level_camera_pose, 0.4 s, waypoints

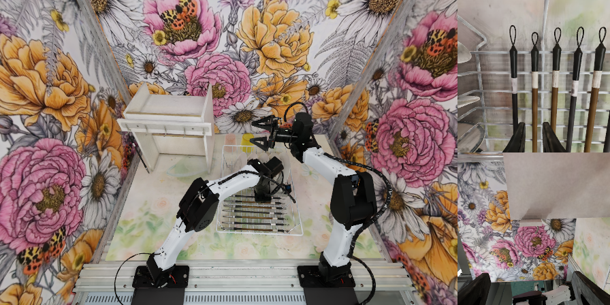R 100 545 573, -99 1 14, 0 100 -2, 87. L 161 795 414, 25 97 4, -5 5 -100, 18. Camera 873, 0 76 65, 100 0 0
R525636393401501514500600498087 L540699353525597504495505400018

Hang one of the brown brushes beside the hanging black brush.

R525636393401501515500600498086 L543708354520598505495506400017
